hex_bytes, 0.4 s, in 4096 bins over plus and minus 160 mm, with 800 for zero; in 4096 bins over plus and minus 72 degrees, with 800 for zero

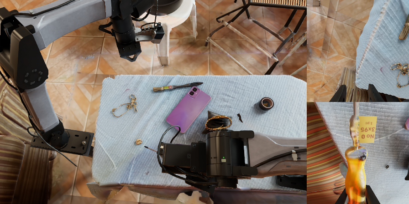R 74 602 42, -5 100 -1, 37 2 93, 22. L -122 609 412, 0 100 0, 27 0 -96, 33. Camera 718, -7 93 36, 100 8 0

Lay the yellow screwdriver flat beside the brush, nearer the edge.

8B6DC37E47E17FC72CE04800800800800800800A2D
